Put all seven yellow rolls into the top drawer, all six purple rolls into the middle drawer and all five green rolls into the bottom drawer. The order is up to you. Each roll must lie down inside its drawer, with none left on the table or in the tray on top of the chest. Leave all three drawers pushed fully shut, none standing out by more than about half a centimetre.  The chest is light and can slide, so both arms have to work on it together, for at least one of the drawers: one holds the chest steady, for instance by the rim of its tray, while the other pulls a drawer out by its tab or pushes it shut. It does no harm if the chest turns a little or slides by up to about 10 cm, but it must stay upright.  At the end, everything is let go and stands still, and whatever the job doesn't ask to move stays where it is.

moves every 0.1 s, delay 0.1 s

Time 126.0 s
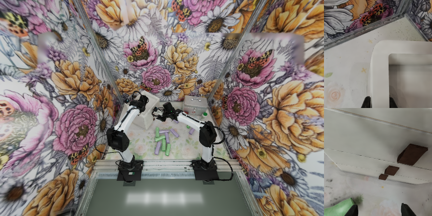C550 R491679376437570533530483594050 L435661379440568542548488587018

R538559454484481448500
R542556453482480450500
R545551452481479452500
R544542459483483460500
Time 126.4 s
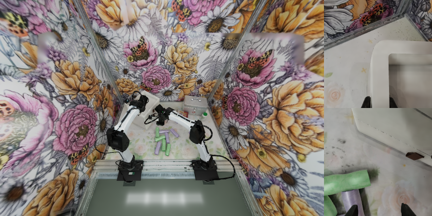C550 R492693367464591518508484598050 L435661379440568542548488587018

R541534466484486467500
R536519475488491477500
R529506484492495485500
R525499488494497490500
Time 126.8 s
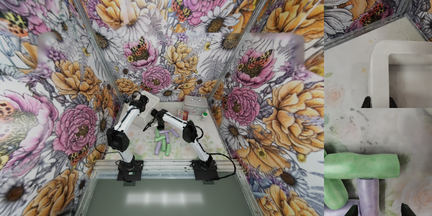C550 R497706359492600503490496599050 L435661379440568542548489587018

R520497490495498493500
R518497491495498494500
R517497492495498494500
R515497493496499495500
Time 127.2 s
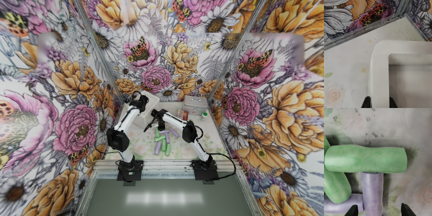C550 R499706358496600501489499599050 L435661379440568542548489587018

R512497495497500497500
R508498498
R505498499
R503498499
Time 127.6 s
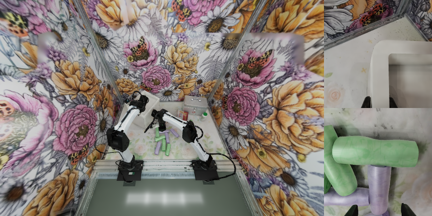C550 R502706356500600498487502599050 L435661379440568543549489587018

R502498500
R501498500
R500497501
R499496501
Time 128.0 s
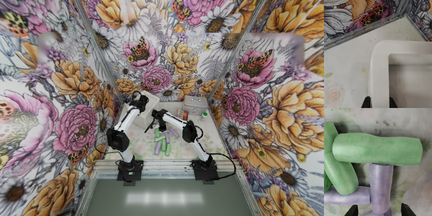C550 R503706356501600497487503599050 L435661379440568543549489587018

R498495501
R498496501
R498498500
hold
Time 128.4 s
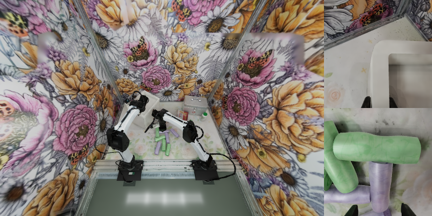C550 R503705356500600497487503599050 L435661379440568543549489587018

hold
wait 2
R505516501
R511532502
R512544503
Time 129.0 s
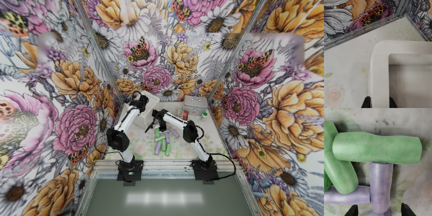C550 R503706356500600498487502599050 L435661379440568543549489587018

R506546508502499502500
R497537510504498504500
R493529509504498505500
R492521508503498504500
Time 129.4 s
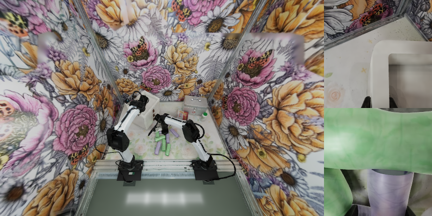C550 R509721355502600495489505599050 L435661379440568543549489587018

R494517506502499503500
R496512505
R499511502
R500510501
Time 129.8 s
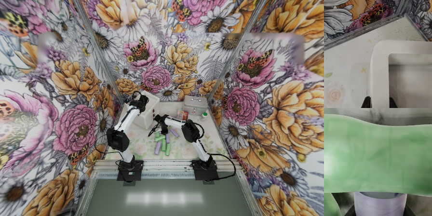C550 R507724356499600499488501599050 L435661379440568543549489587018

R501510500
R501509499499499499460
R501509499499499499460
R502507499499499498477
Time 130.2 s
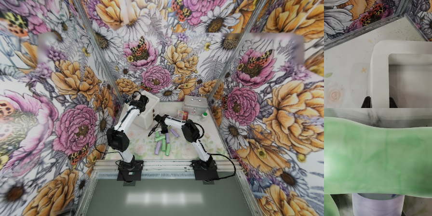C550 R507724357498600499488501599029 L435661379440568543549489587018

R502504499499499498486
R502501499499499498486
R502499499499499498486
R502487499
